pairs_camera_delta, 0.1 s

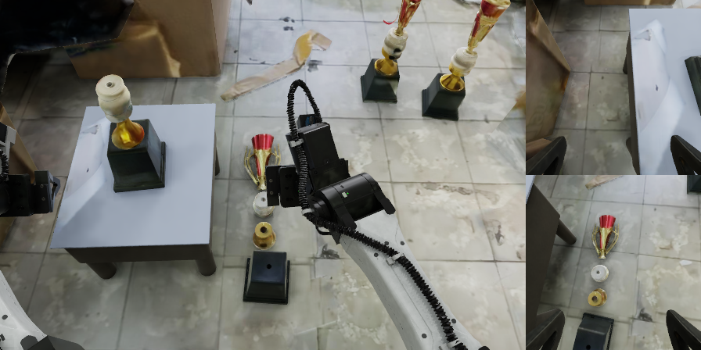R 68 6 761, -12 -13 98, 99 -8 11, 94. L -406 18 724, 2 -18 98, 100 -3 -2, 94. Camera 910, 0 -53 -85

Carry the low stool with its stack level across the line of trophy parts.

R: position x=-38 y=-45 z=+33 rotation rx=+9.6 ry=-3.7 rz=+0.4 | L: position x=-22 y=-58 z=+40 rotation rx=+5.1 ry=+2.0 rz=+2.4
